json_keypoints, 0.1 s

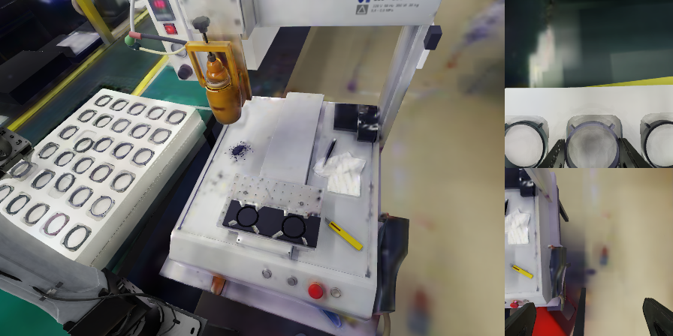R 274 -294 320, 48 0 -88, 2 -100 0, 92. L 179 692 136, 4 48 -87, 99 -11 -1, 46. Camera 58 -17 522, 51 31 -80, 32 -93 -15
{"right": {"points": [216.4, -294.4, 425.7, 272.8, -237.7, 320.0, 274.6, -349.9, 320.5]}, "left": {"points": [174.1, 633.9, 240.8, 211.8, 688.4, 135.6, 146.6, 695.5, 136.3]}}

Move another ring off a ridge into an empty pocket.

{"right": {"points": [216.4, -294.3, 425.9, 272.9, -237.7, 320.3, 274.7, -349.9, 320.7]}, "left": {"points": [174.6, 634.1, 239.3, 209.1, 688.8, 134.1, 150.6, 695.1, 134.6]}}
